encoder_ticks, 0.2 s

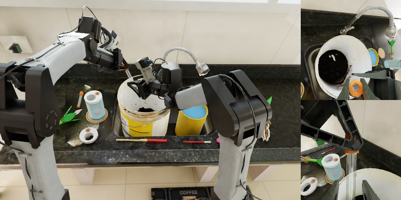R joints 20 111 60 36 -35 -6, 457 34 220, 56 81 -20, 82 -57 -4, 39. L joints -9 109 99 -39 32 -10, 480 64 276, 46 -61 -65, -34 -79 51, 19. Camera -120 6 702, 70 -6 -71, -4 -100 4
2270,3311,2729,2463,1650,1978,39,1950,3294,3169,1608,2415,1935,19

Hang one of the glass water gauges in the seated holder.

2268,3306,2726,2458,1650,1975,40,1950,3294,3169,1608,2415,1935,13
